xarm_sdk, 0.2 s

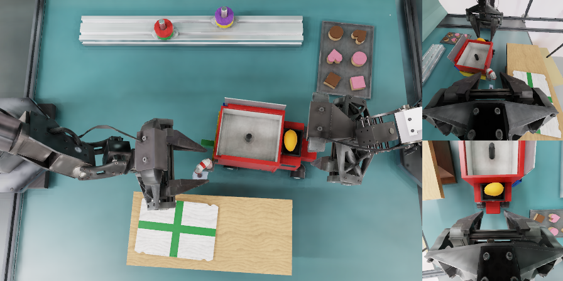R -13 -183 73, 6 40 -91, 99 -13 0, 56. L -57 35 125, 6 -86 -50, -100 -7 1, 50. Camera -167 -9 796, 23 4 -97, 1 -100 -4
right.set_servo_cartesian([-12.7, -182.8, 72.9, 179.8, -23.9, 82.6])
right.set_gripper_position(648)
left.set_servo_cartesian([-57.2, 35.2, 125.0, 178.6, -59.8, -84.7])
left.set_gripper_position(572)

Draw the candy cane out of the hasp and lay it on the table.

right.set_servo_cartesian([-12.6, -182.7, 72.9, 179.8, -23.9, 82.6])
right.set_gripper_position(650)
left.set_servo_cartesian([-58.0, 40.1, 130.1, 180.1, -60.0, -92.9])
left.set_gripper_position(578)
